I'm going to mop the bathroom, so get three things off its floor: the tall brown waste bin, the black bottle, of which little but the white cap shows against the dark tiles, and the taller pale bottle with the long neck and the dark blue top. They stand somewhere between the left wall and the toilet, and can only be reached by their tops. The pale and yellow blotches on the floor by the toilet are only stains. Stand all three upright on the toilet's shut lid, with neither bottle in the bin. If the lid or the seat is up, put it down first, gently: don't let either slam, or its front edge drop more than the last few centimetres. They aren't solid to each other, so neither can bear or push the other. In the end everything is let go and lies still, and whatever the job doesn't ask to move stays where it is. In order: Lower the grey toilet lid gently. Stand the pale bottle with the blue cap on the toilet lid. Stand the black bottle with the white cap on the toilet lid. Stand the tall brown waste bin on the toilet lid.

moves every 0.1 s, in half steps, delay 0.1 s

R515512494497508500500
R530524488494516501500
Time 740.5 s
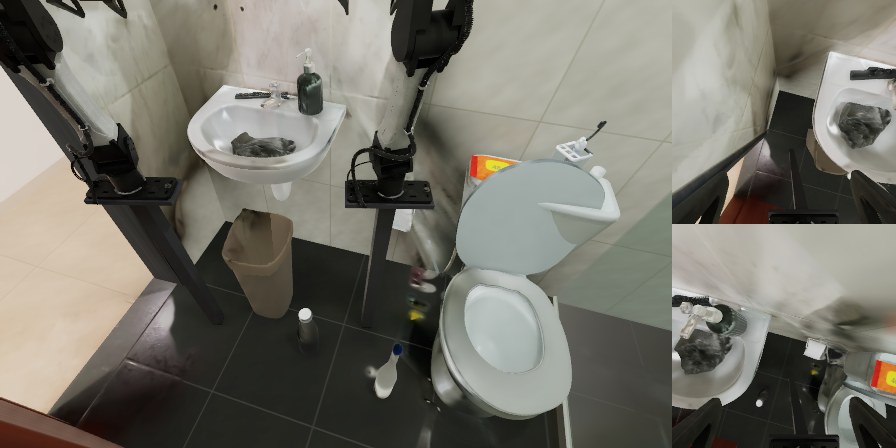C550 R520571468500587549600500499094 L366574473500588547600502497094

R566552473488536498500
R595568459486554499500
R620580445487570494500
R632584440489580491500
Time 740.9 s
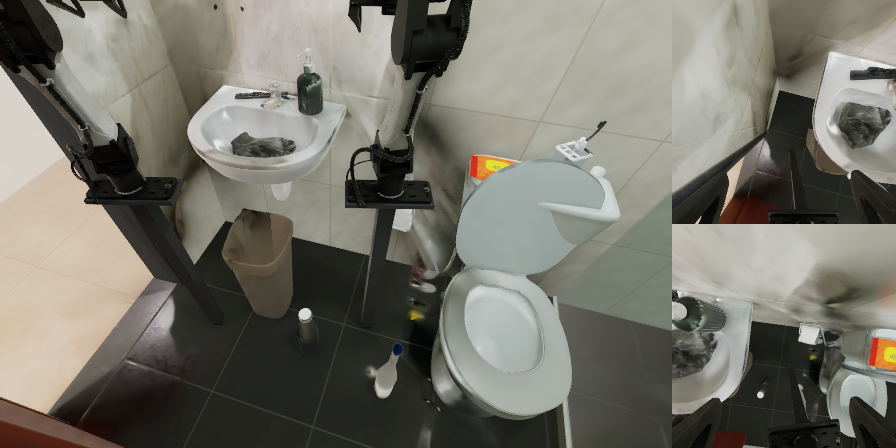C550 R530581464508592539598499481094 L366574473500588547600502497094

R636590438493586487500
R639590438497590482500
R639588438502590476500
R640586436504592473500
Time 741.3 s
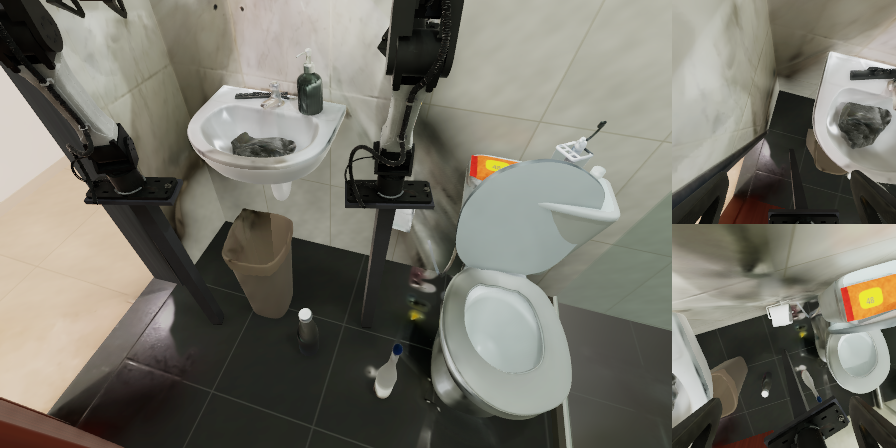C550 R551598452525594521581492442094 L366574473500588547600502497094

R640584433511592468500
R641584432512592463500
R641582429518592458500
R642578427522590454500
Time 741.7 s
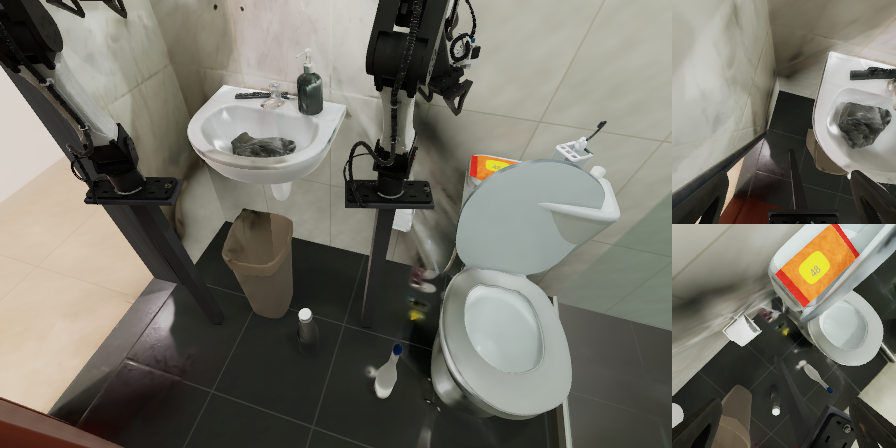C550 R571616439541591503544484411094 L366574473500588547600502497094

R642578427525586451500
R641578429526582449500
R631574444522564454500
R622568458518548458500
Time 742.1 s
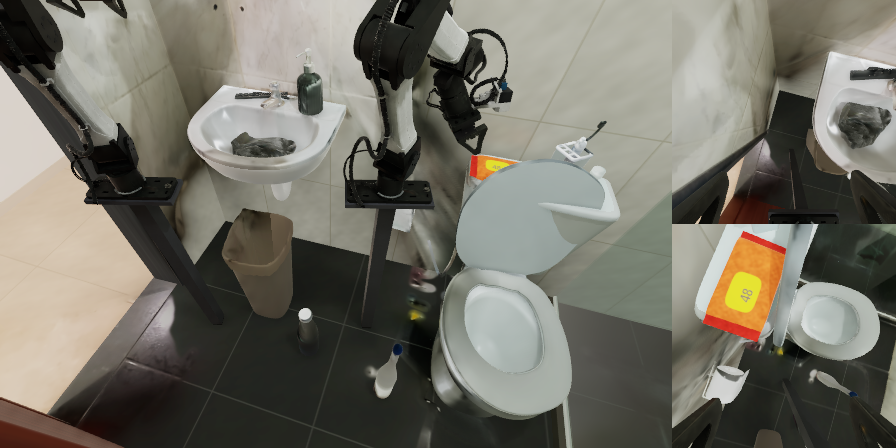C550 R587631426552585490503487401094 L366574473500588547600502497094

R600544481515526466500
R582526494510514472500
R556504501505504478500
R534496502503500484500
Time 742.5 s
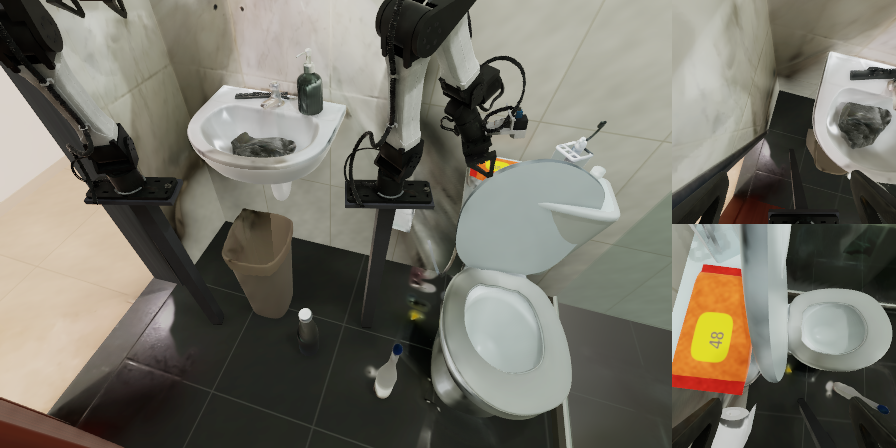C550 R601643420559579485481495402094 L366574473500588547600502497094

R518494497499500489500
R509498492497502495500
R504500488494502498500
R500502487494502498500
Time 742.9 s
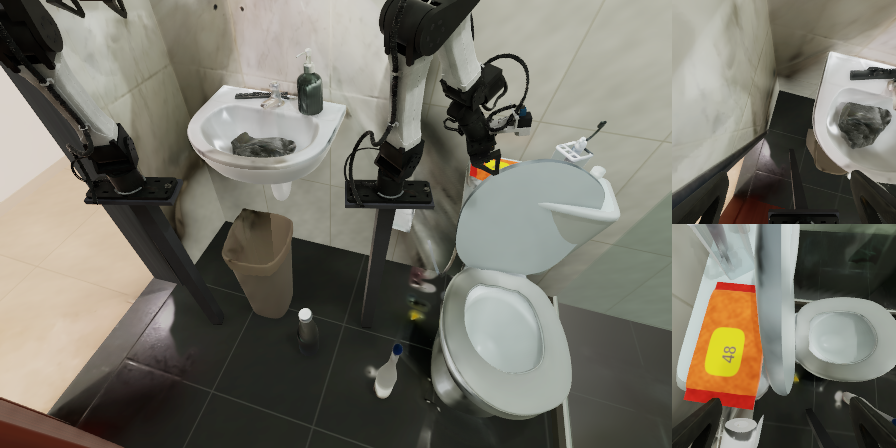C550 R604642421563576487482499402094 L366574473500588547600502497094

R500502487494502498500
R499502489494502498500
R502500491
R502498494
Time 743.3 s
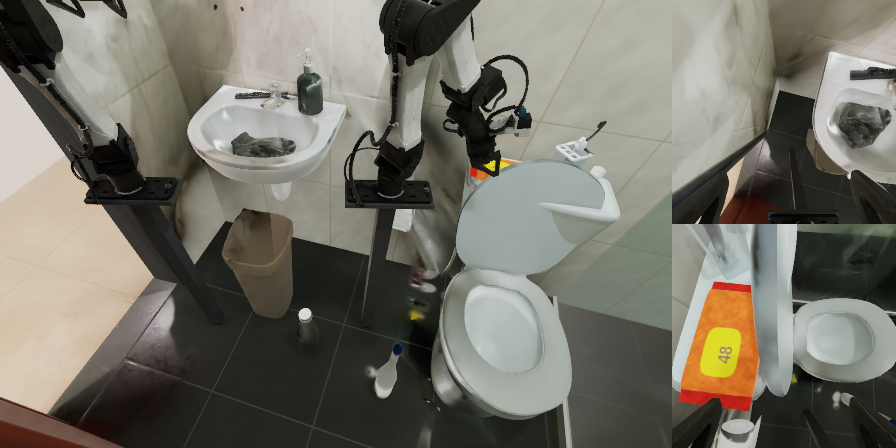C550 R604643420563576486482498402094 L366574473500588547600502497094

R501500496
hold
hold
hold
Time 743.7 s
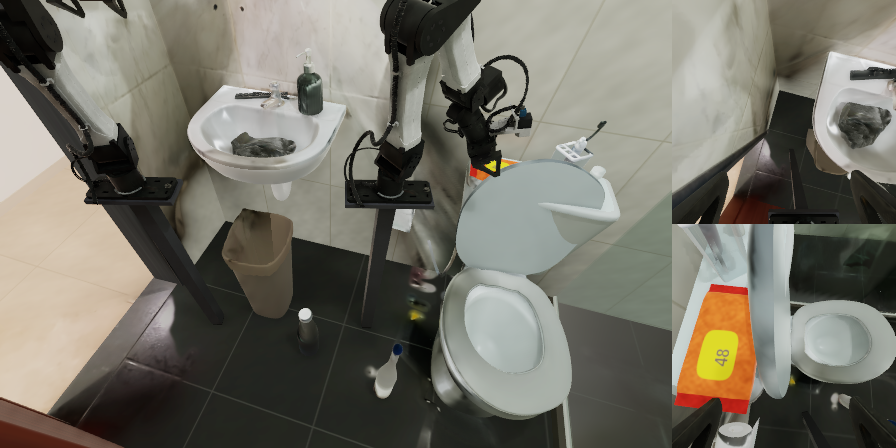C550 R604642420564575485481496402094 L366574473500588547600502497094

hold
R506510505
R515518510
R535538513
R556548517
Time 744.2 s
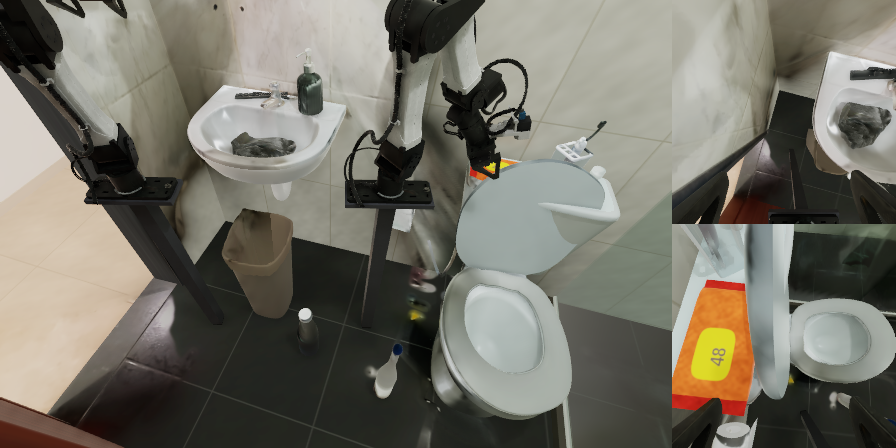C550 R605646419563576483481494402094 L366574473500588547600502497094

R573552515507500495500
R586548518510498490500
R581530524513496487500
R568518527514492489500
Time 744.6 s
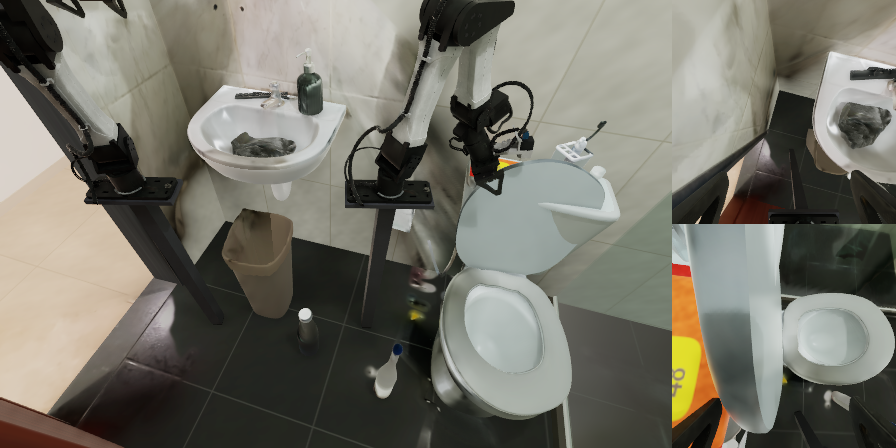C550 R611658416559578478478490403094 L366574473500588547600502497094

R546500522515490491490
R531492512515488497490
R513492490516482505470
R497496472518478512475
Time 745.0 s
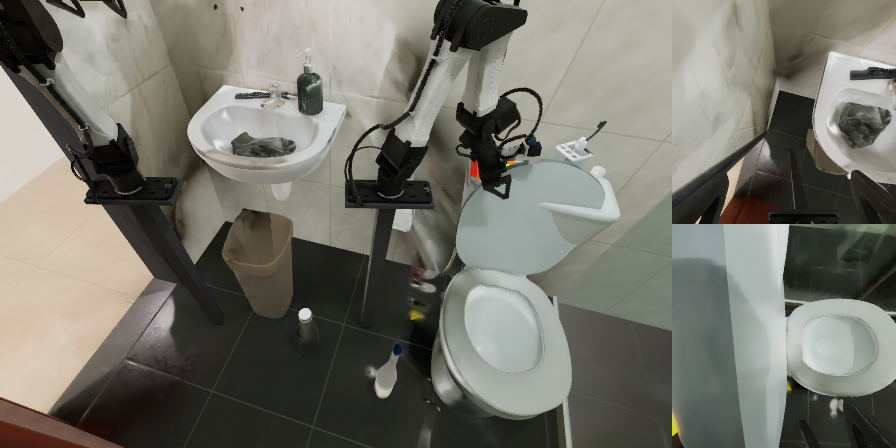C550 R616660415561577481479493402079 L366574473500588547600502497094

R480498445521470515475
R471500428525464517488
R467510424527460511494
R466516434531454507500
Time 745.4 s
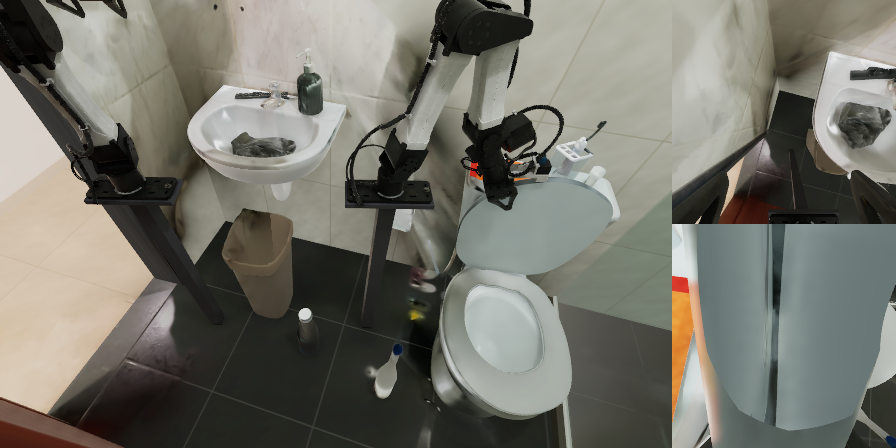C550 R613662400555583490484499401049 L366574473500588547600502497094

R469524449536450493508
R479526457540450483508
R481544469541454472525
R483554483542456462520
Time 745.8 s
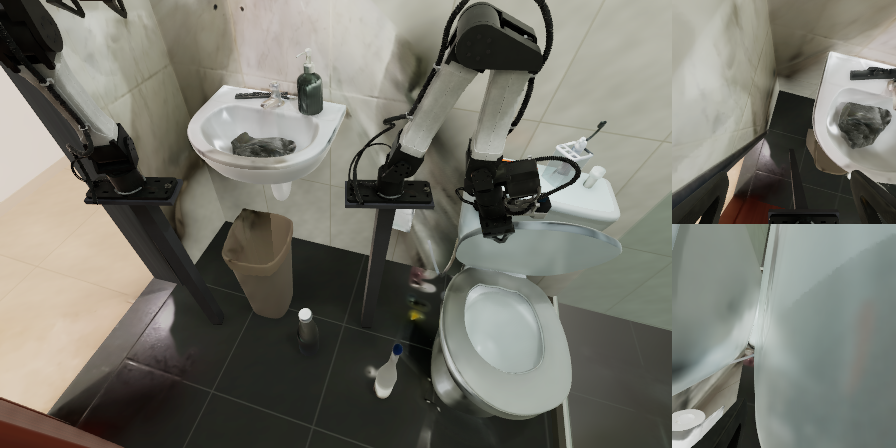C550 R604669381551586505490511401061 L366574473500588547600502497094

R491558492543468450526
R502556491548480441516
R525550482540492435510
R540544470536500431500
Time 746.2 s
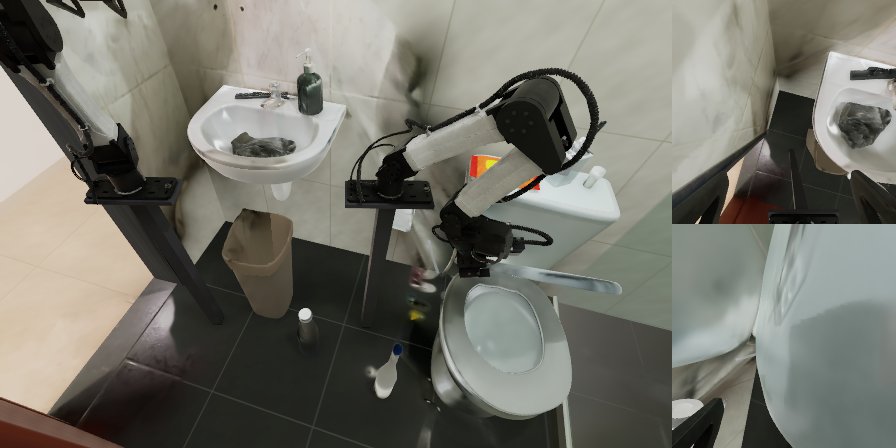C550 R595687373559578521491532406092 L366574473500588547600502497094

R543538466527508435500
R543536466526512439500
R543534460524522445500
R542534454524528452500
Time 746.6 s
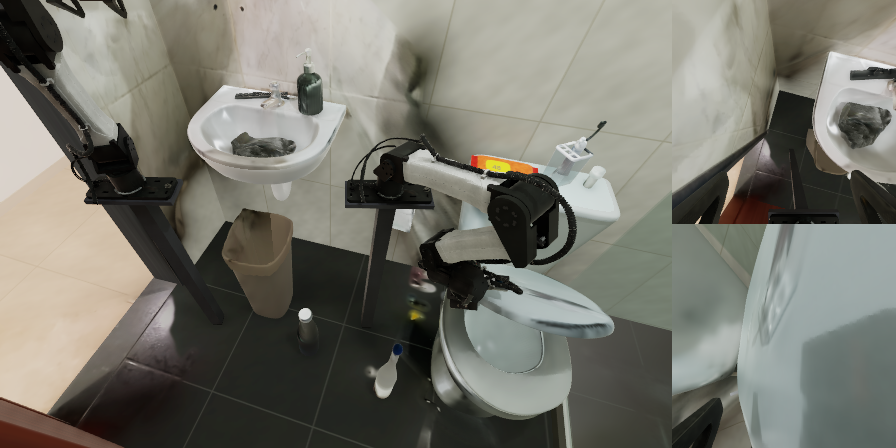C550 R596702360576563514483541410093 L366574473500588547600502497094

R540532450527532460500
R540530442529536464500
R536534434532542470500
R534538427533546472500
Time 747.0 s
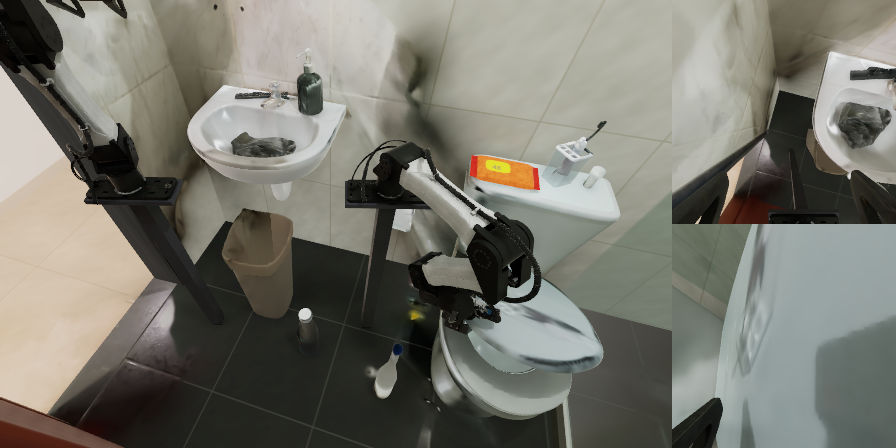C550 R598714349584554499466552421093 L366574473500588547600502497094

R529540423533550475500
R526540423532550477500
R519520426536554478500
R513502428540558479500
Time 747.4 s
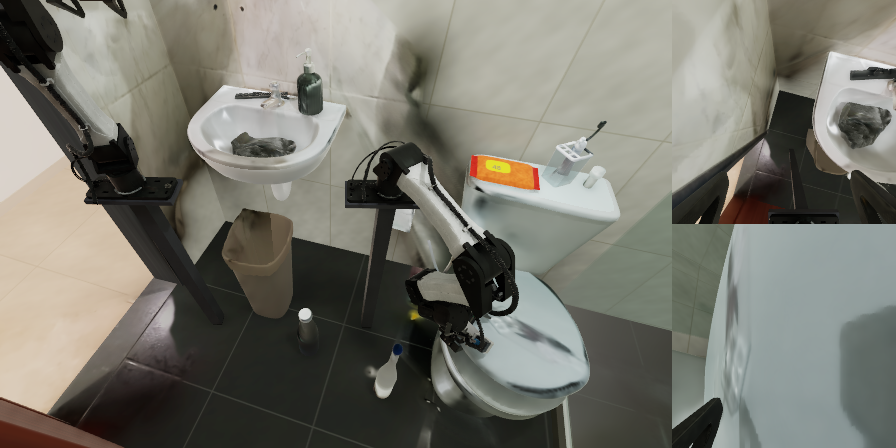C550 R598727338584552484449566445093 L366574473500588547600502497094

R503492446538554485500
R496494463533548491500
R487502487530538498500
R482508506527532501500
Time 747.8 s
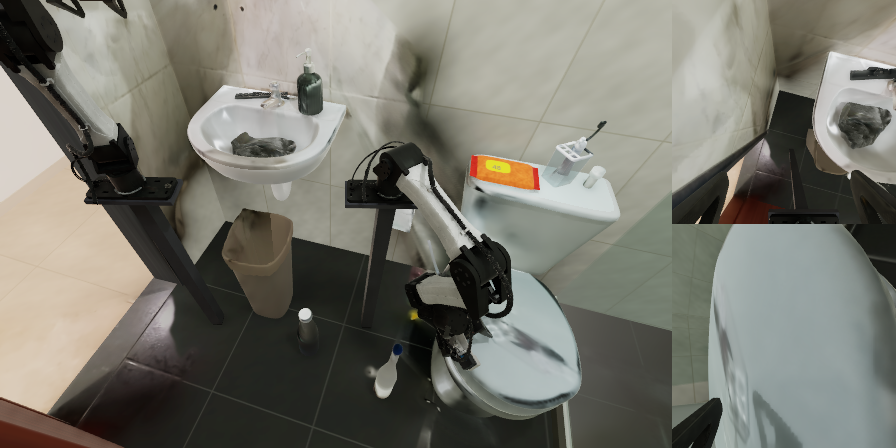C550 R595731332578556472437573473094 L366574473500588547600502497094

R478512521526526503500
R476514529527524504500
R477510541527518501500
R474510554529514503500
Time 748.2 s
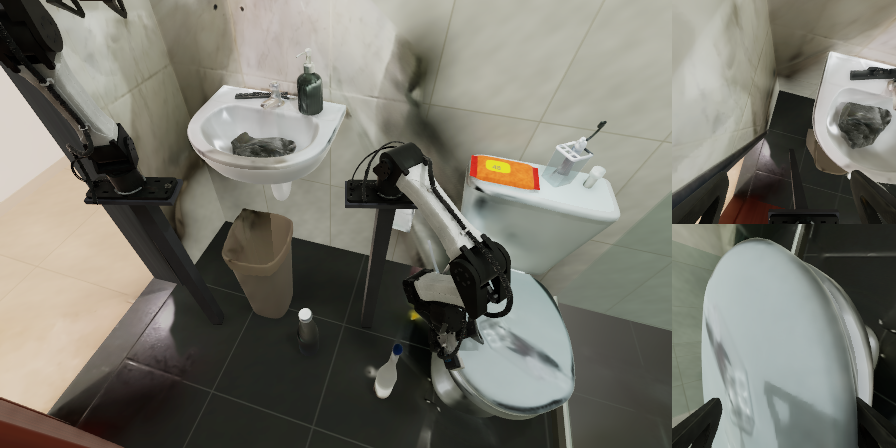C550 R588734332567565464429570496094 L366574473500588547600502497094

R478506549523510503500
R480502543519508505500
R493500531513504500500
R502498520510500498500
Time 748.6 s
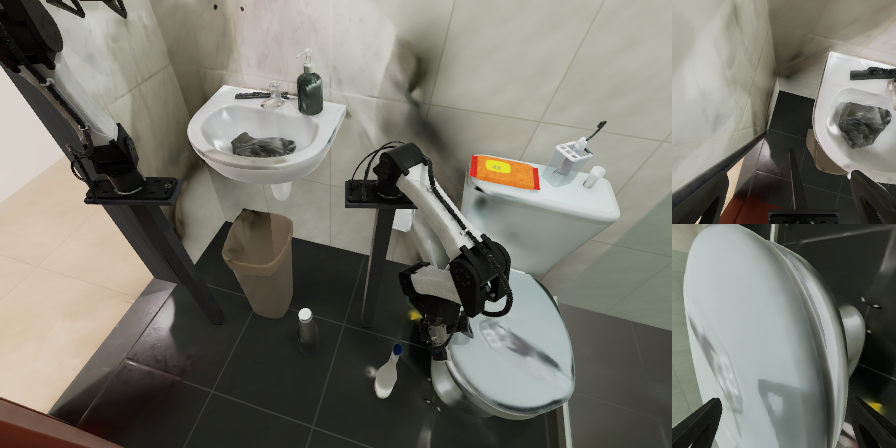C550 R583736338562571466427568507094 L366574473500588547600502497094

R512496510505498494500
R512496510504496495500
R512496510504496495500
R514496511504496495500
R512496510504496495500
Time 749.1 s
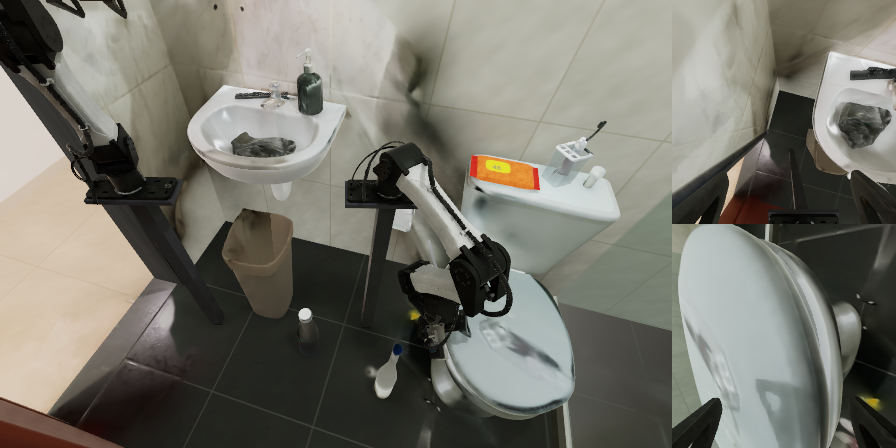C550 R582736339560572467426566510094 L366574473500588547600502497094

R511496509504496495500
R507496504
R506496505
R505496504
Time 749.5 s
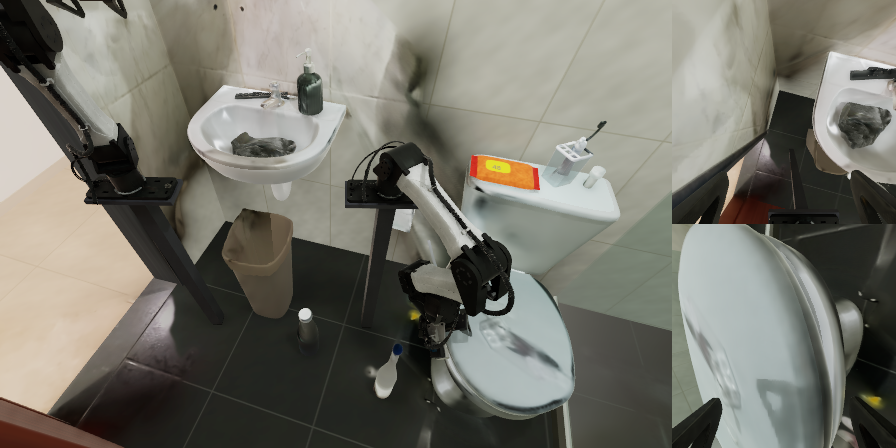C550 R583736340561572467426567510094 L366574473500588547600502497094

R504496501
R504498501
hold
hold
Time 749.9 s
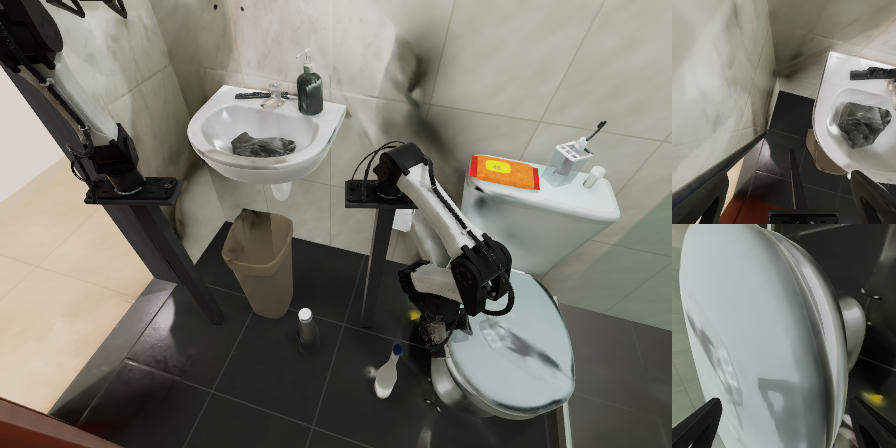C550 R583736341562572469427568510094 L366574473500588547600502497094

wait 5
R492494509
R484488523
R462480537507512511500
R447472540512524523500
R434470521517542540500
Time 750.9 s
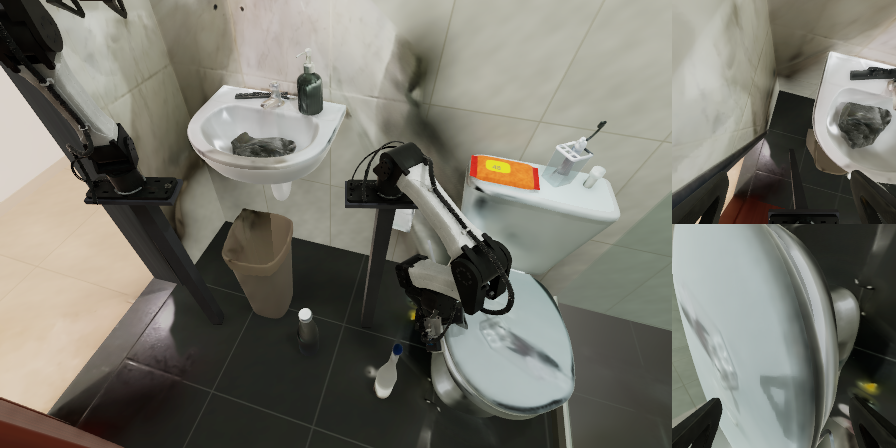C550 R579735347559575472425564515094 L366574473500588547600502497094

R434466490515554551500
R428470467509564562500
R414476469506570572500
R393482482502572579500
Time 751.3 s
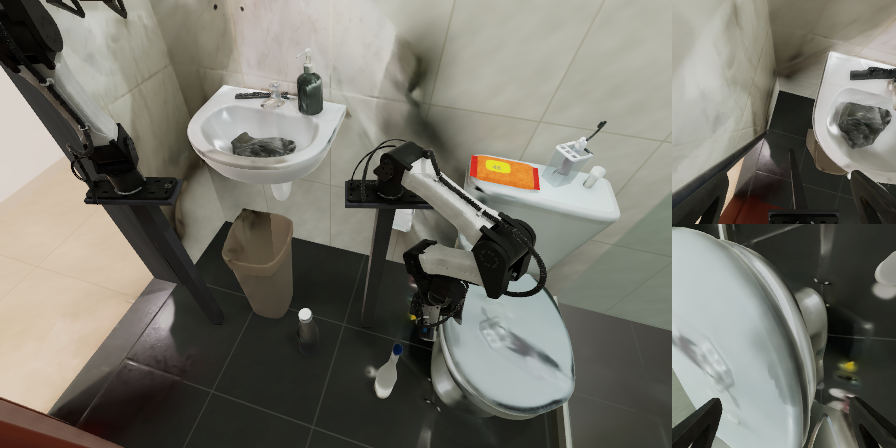C550 R574727348538587469419547535094 L366574473500588547600502497094

R373482494499572587500
R363480497492564589500
R362476496488556588500
R378492485485542575500
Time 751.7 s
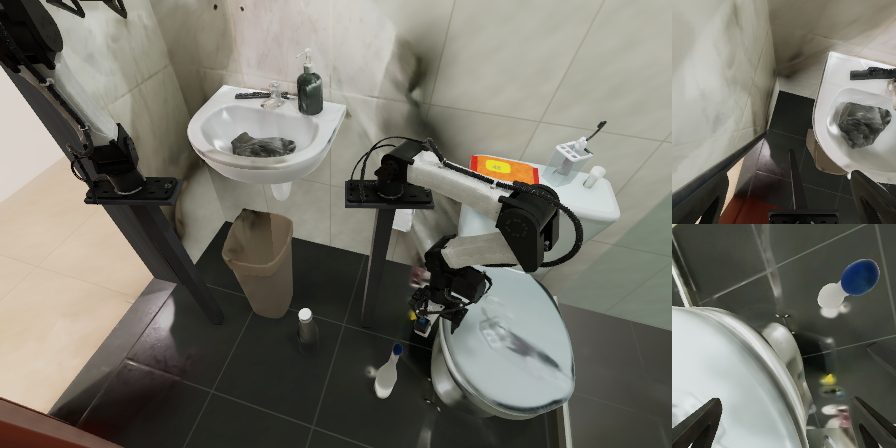C550 R564723345499593463421522558094 L366574473500588547600502497094

R391506478487532564500
R410518478491520546500
R415530490495514537500
R416526509502510533500
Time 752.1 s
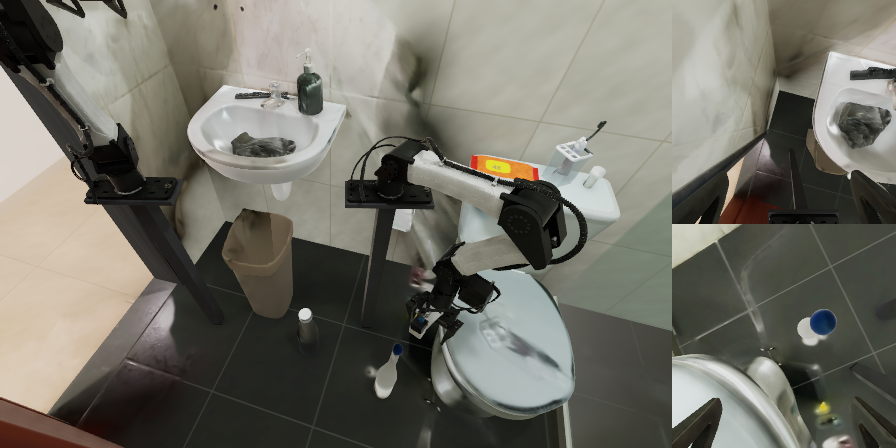C550 R558724339477588458427513567094 L366574473500588547600502497094

R429516517503506528500
R447506514503502525500
R453504511502500523500
R454504512502500523500
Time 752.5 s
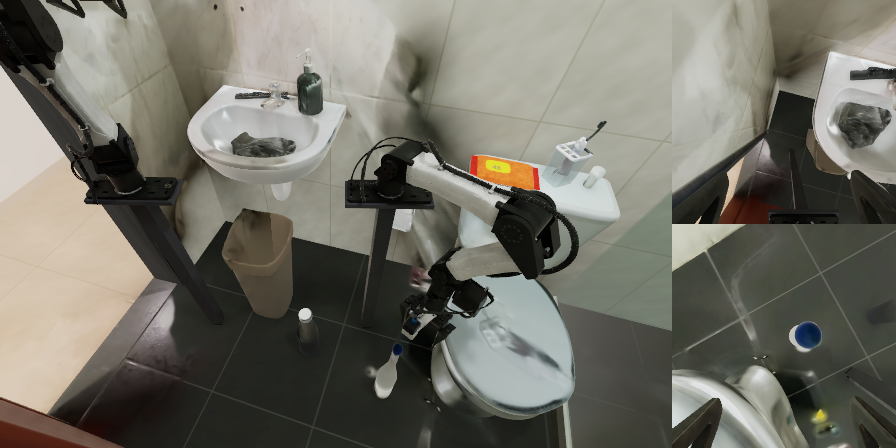C550 R554726339473587459429510569094 L366574473500588547600502497094

R454504512502500523500
R457504511502502520500
R470502509501502514500
R482500503501502508500
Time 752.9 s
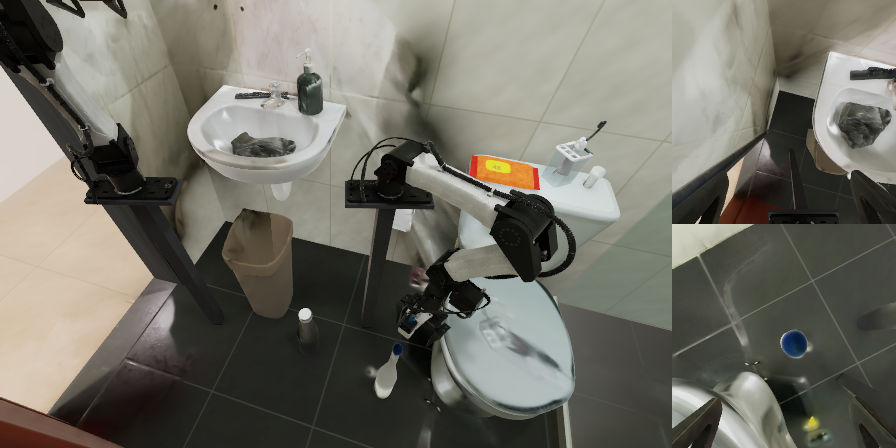C550 R549727341466585459428505569094 L366574473500588547600502497094

R496498499
hold
hold
hold
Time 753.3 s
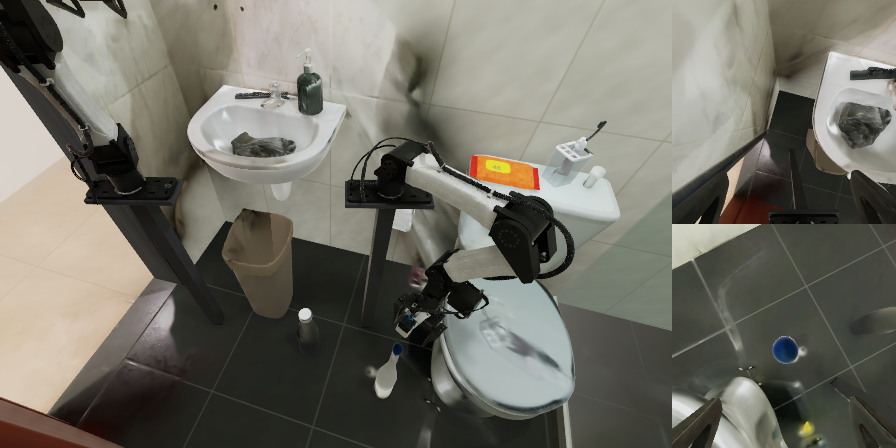C550 R548727341463584460428502570094 L366574473500588547600502497094

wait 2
R499514492
R491528485
R477556474
R467578468
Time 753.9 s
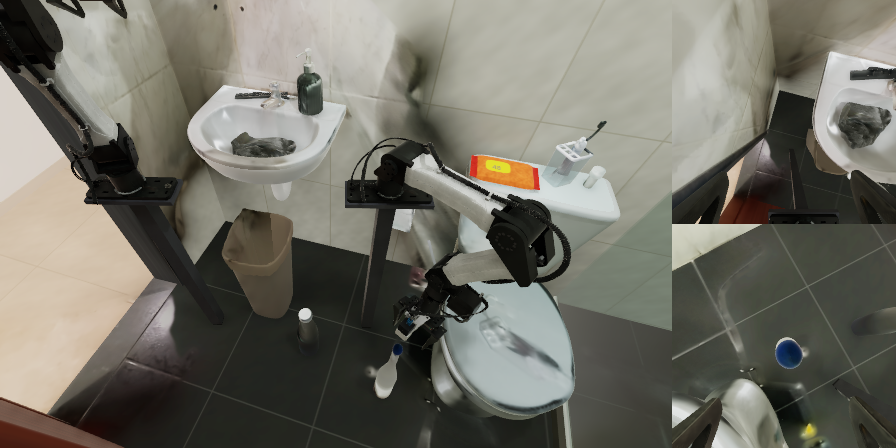C550 R547729339463584460429502571094 L366574473500588547600502497094

R472576464
R484562466497492497500
R498542467495490496500
R504534470495492493500
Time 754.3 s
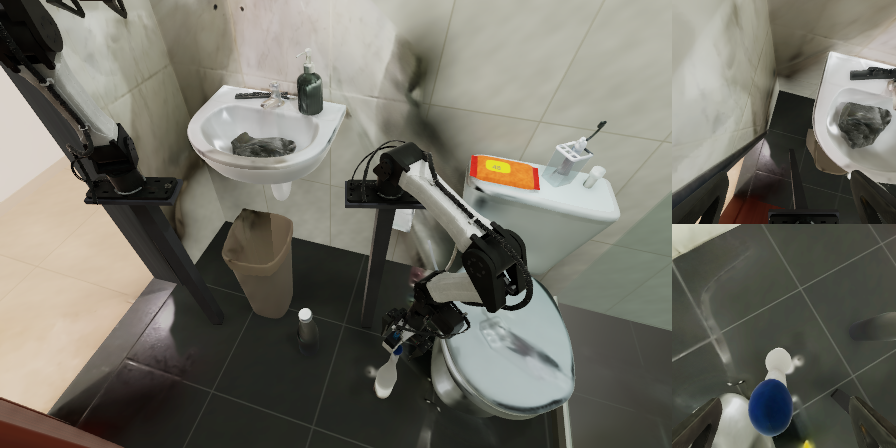C550 R540741336460584462431499572094 L366574473500588547600502497094

R508520478495494493500
R509510486495496493500
R512504492495496493500
R513504493496496492500
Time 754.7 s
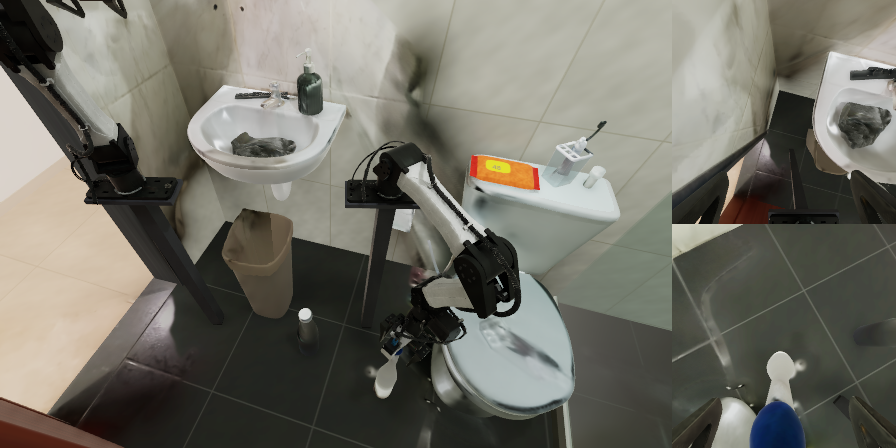C550 R539744333460583461429499571094 L366574473500588547600502497094

R513504493496496492500
R512504494498496493500
R511504496498498493500
R508504499
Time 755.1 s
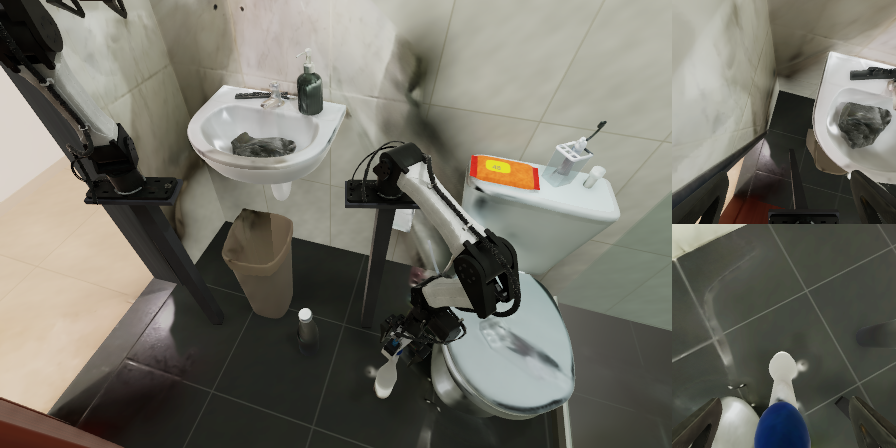C550 R539744333462583460429501570094 L366574473500588547600502497094

R506502499
hold
hold
hold
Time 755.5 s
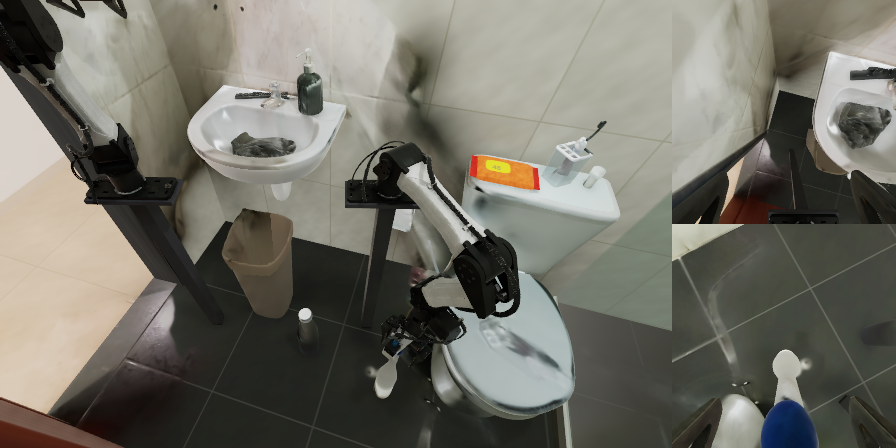C550 R540745332464584459428503570094 L366574473500588547600502497094

hold
hold
R499500502502500501460
R499500502502500501460
R499500502502500501460
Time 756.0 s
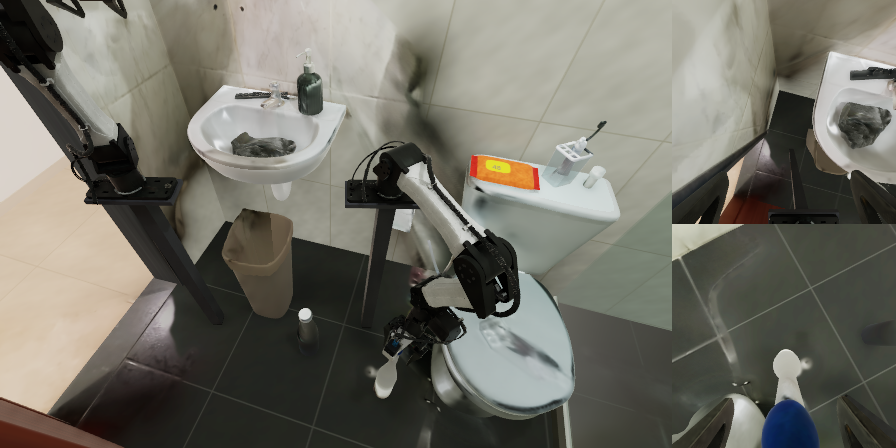C550 R540745332464584459428503570076 L366574473500588547600502497094

R500500500500500500460
R500500500499500502460
R500500500499500502472
R500500500500500500473
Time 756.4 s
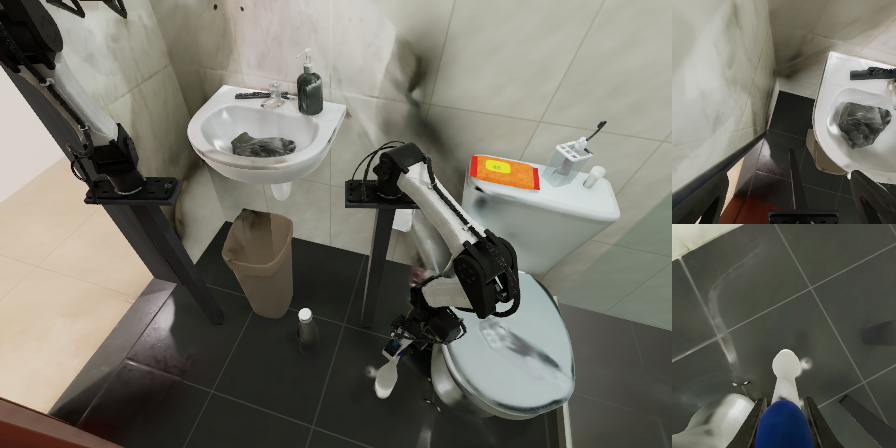C550 R540745332464584459428503570028 L366574473500588547600502497094

R498500499500500500473
R496470486492502504490
R494442472485502509490
R496398476489508507490
R507358467492514506490
R522320448490524502490
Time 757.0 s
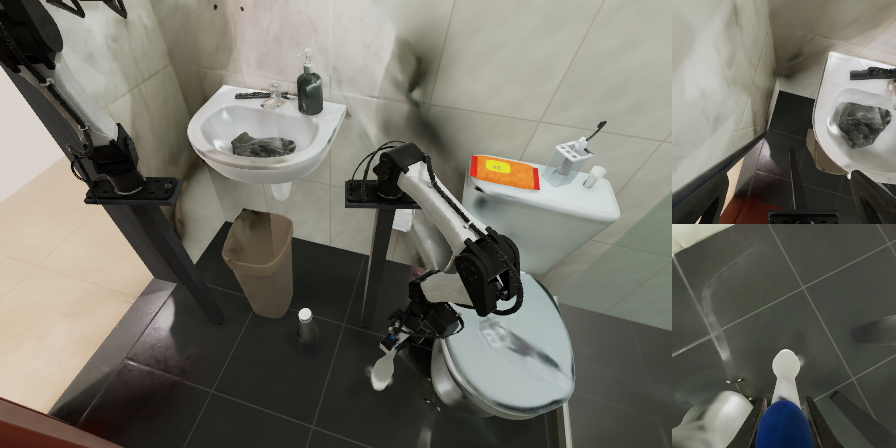C550 R538739337462585463429498570027 L366574473500588547600502497094

R529306439487534500490
R530302444484536500490
R523304465489536501490
R511308493495530506490
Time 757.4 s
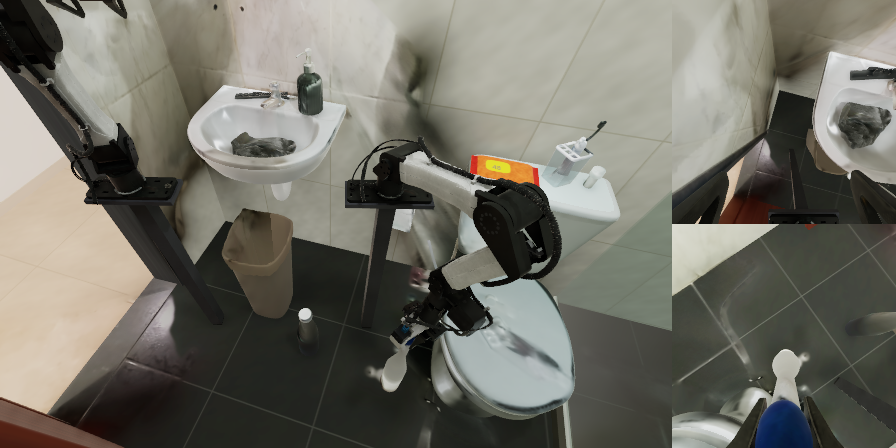C550 R544711328460585465439504579027 L366574473500588547600502497094

R499310517503524513490
R496312530506514518490
R499308533506504521490
R509306530504490524490
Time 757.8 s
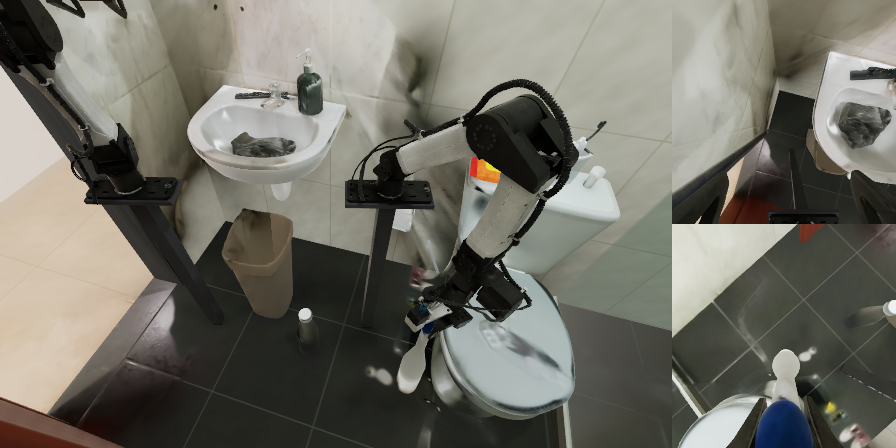C550 R548683327459585467447507584027 L366574473500588547600502497094

R517302527501480524490
R533304527498466524490
R545306524497456526490
R562320522495446522490
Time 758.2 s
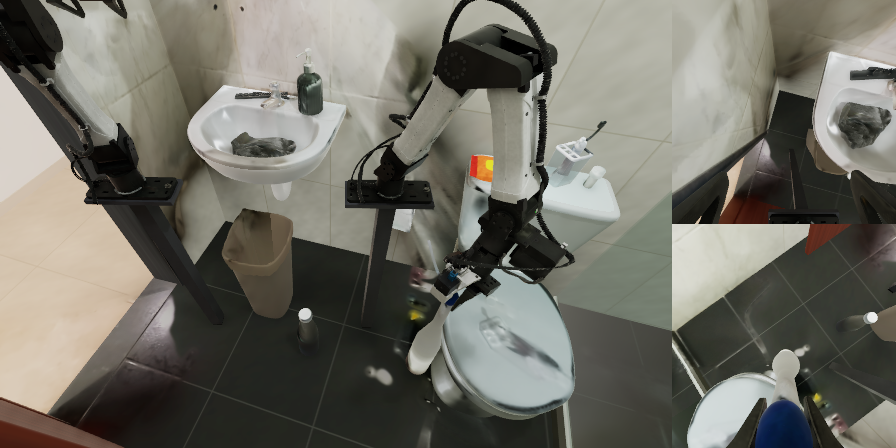C550 R555660330460585465439504579027 L366574473500588547600502497094

R573334521495440516490
R579356523493440512490
R585372525494438508490
R607386533493432502490
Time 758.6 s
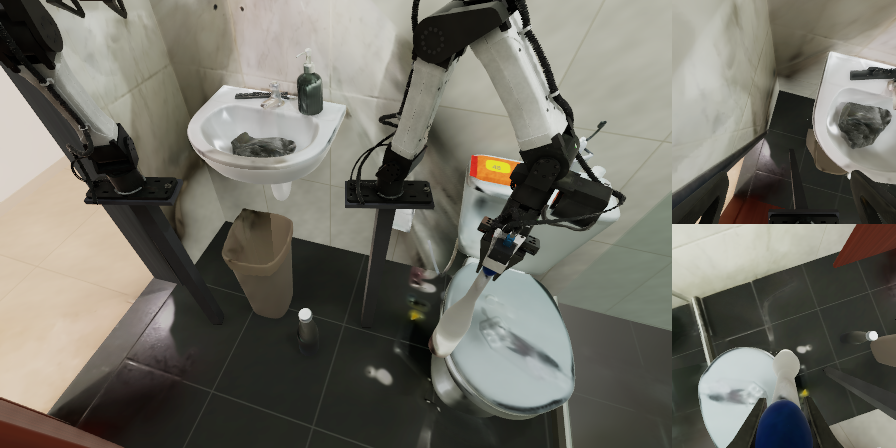C550 R571638335472584453416502554027 L366574473500588547600502497094

R631392539493424496490
R654402551491416492490
R671408557492412488490
R678420563490410487490
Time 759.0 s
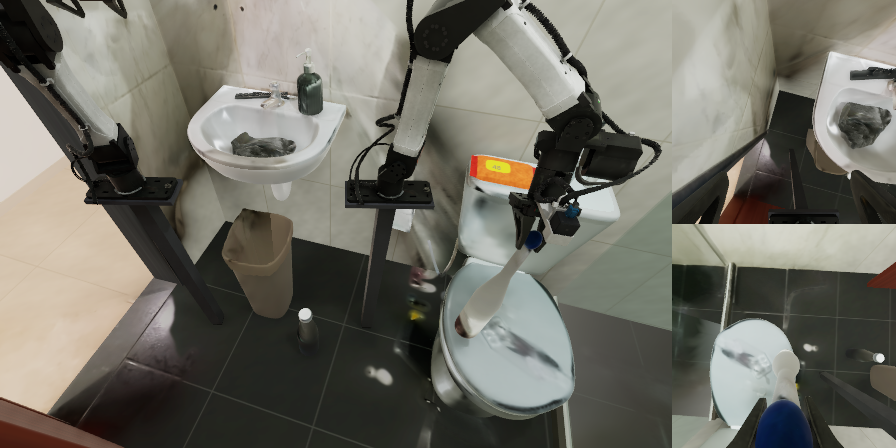C550 R592628344492585447401500516027 L366574473500588547600502497094

R684432565490410487490
R688456573489410488490
R694466581490410487490
R697474588491410482490
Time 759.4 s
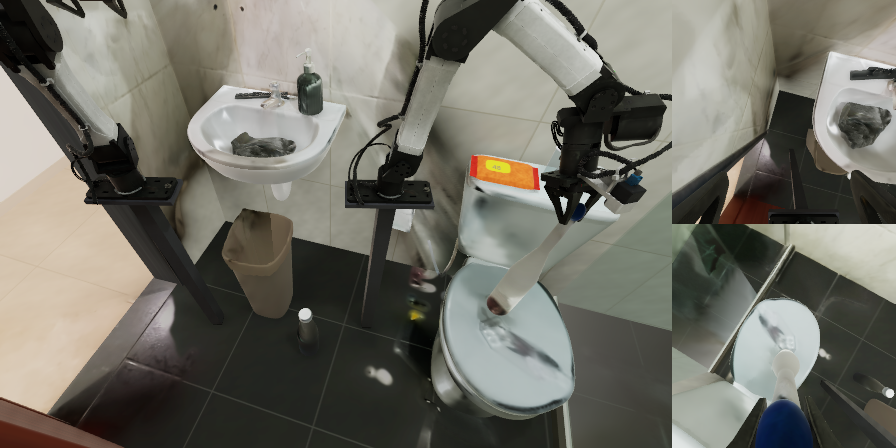C550 R616626357515586450405500470027 L366574473500588547600502497094

R702476595491408477490
R691484589487414474490
R681492585486420473490
R646498562486438473490
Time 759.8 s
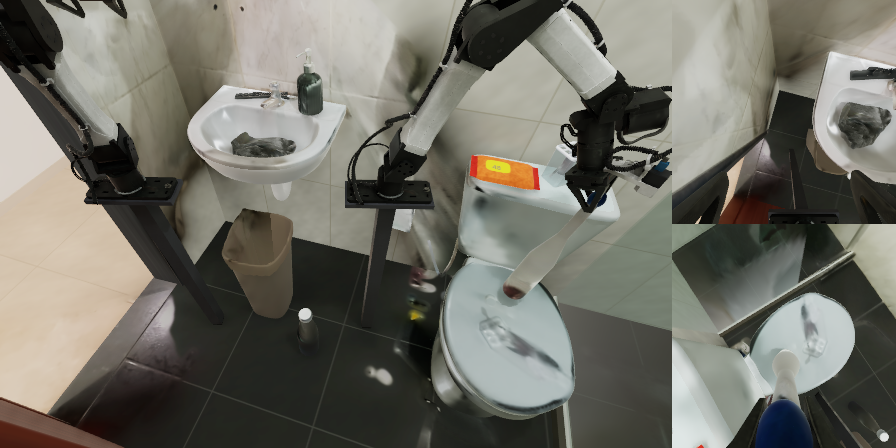C550 R639634372532587462427498432027 L366574473500588547600502497094

R615500542489456473490
R588488522492474472490
R572480513493484471490
R562476509494490469490
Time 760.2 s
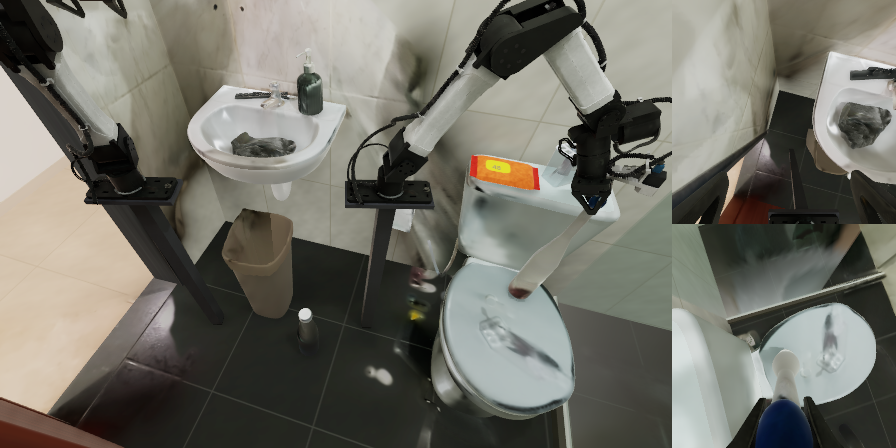C550 R648644378539587469443496418027 L366574473500588547600502497094

R558478508496494471490
R542484506498496477490
R529488503499498486490
R517494498501502493490
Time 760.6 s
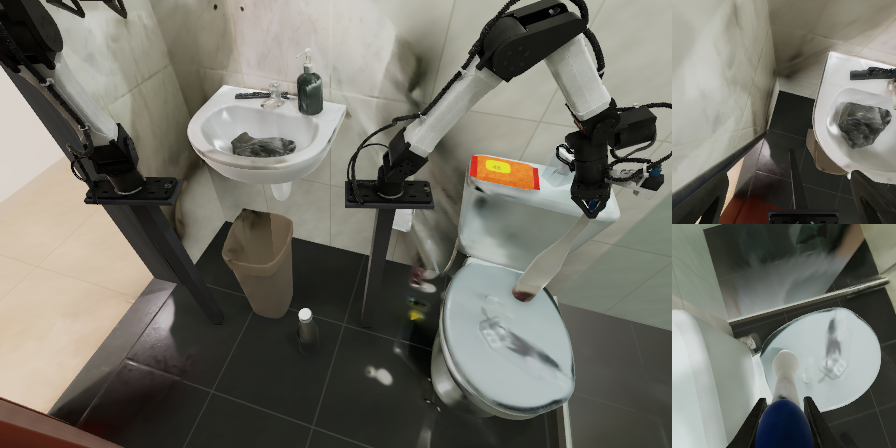C550 R650646378541586469445496417027 L366574473500588547600502497094

R505504497501502498490
R505504497
R507502498
R507504501
R507502501
R507502501
R507502501
R507502501
R507502501
R507502501
R507502501
R506502499
R504502501
R503502500
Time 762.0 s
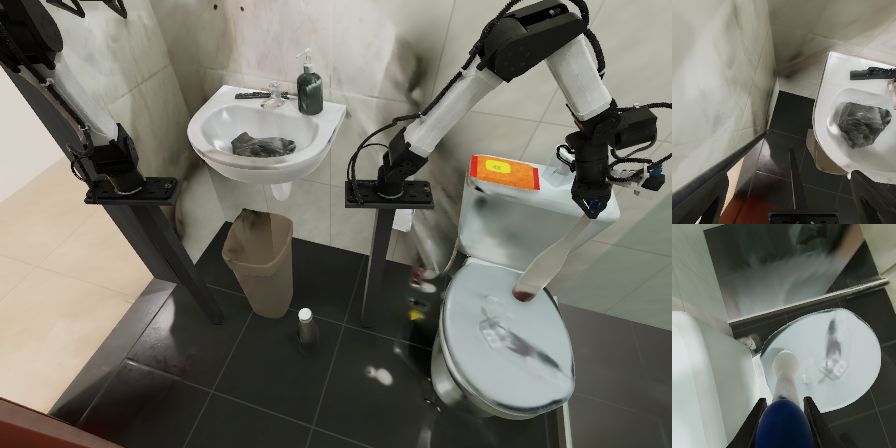C550 R650646378541585468444496417027 L366574473500588547600502497094

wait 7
R502502501501500498540
R502502501501500498540
R499500502501500498539
R497488500501502498508
R498480499
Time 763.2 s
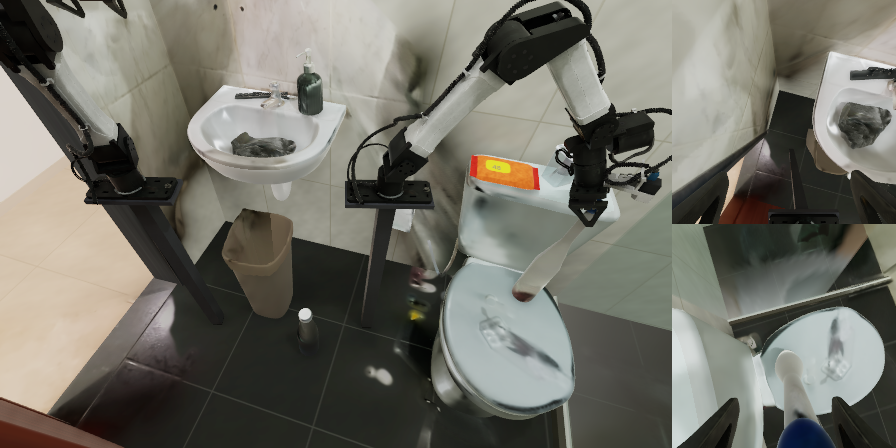C550 R651649379541586469445497417070 L366574473500588547600502497094

R498482499
R498482499
R498482499
R491464505498500499522
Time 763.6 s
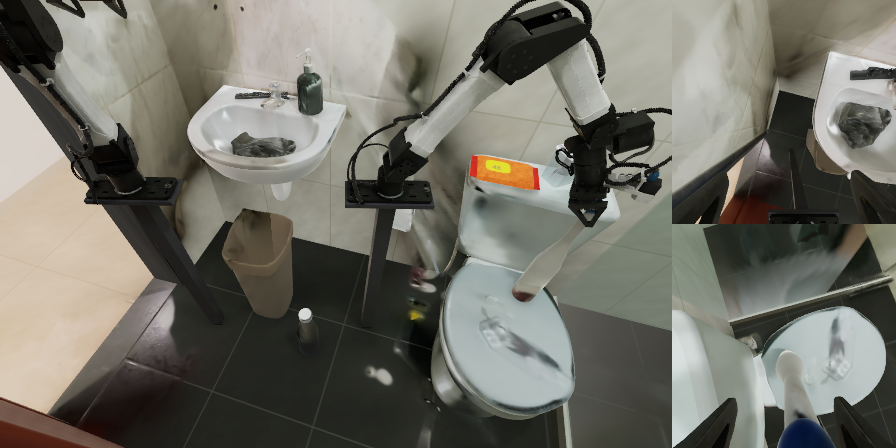C550 R651649379541586469444497417071 L366574473500588547600502497094

R480448512498500499522
R464418525498500499512
R449402534
R416404555490492512500
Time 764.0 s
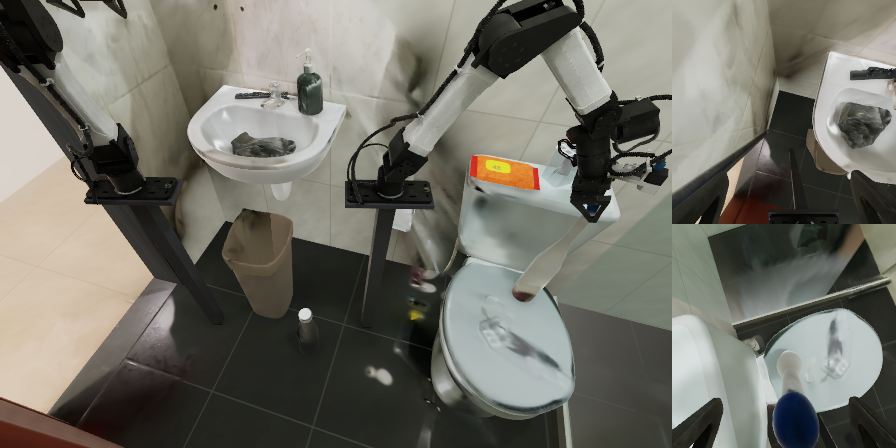C550 R650642379543585469443499418093 L366574473500588547600502497094

R385412571481484526500
R349444578469470544500
R327468573459462557500
R311494560451450566500
